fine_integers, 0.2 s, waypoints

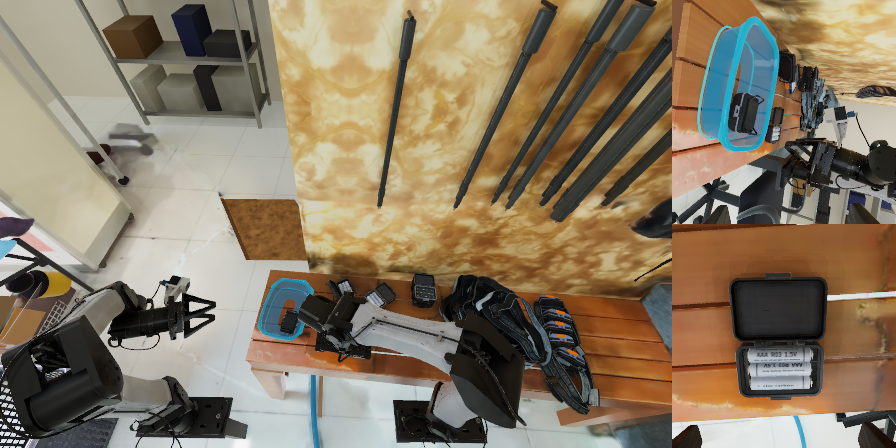R 154 -79 74, 13 -2 -99, -14 -99 0, 87. L 205 259 155, 33 -88 -34, 13 -31 94, 62. Camera -77 -63 846, 64 1 -77, 1 -100 0
15435,-7890,7405,31158,-2129,2047,8683,20518,25891,15472,18924,3603,2345,6151

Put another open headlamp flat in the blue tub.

15905,-7362,5879,31135,-2086,1977,8732,20500,25887,15447,18944,3615,2338,6216
